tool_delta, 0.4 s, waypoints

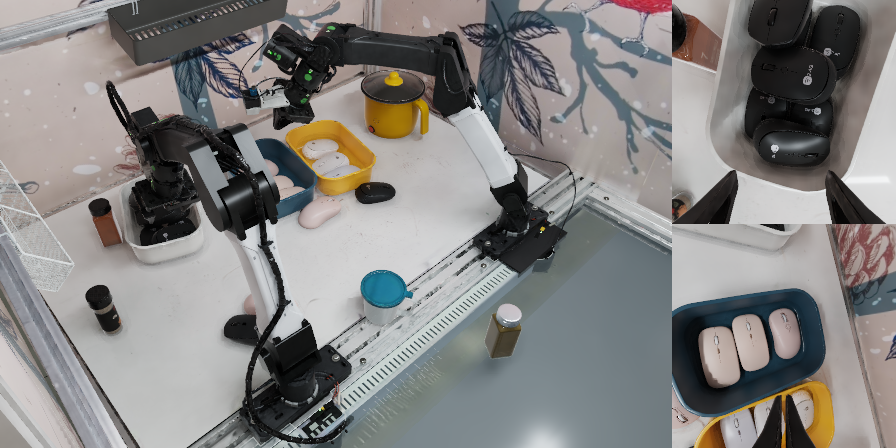R -132 669 1050, -48 86 18, -32 -36 87, 5. L -352 741 838, -27 93 25, 81 8 58, 67. Camera 859, 0 68 73, 100 1 0

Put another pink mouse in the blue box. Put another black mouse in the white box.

R437397458480487542499 L368502453502495442499
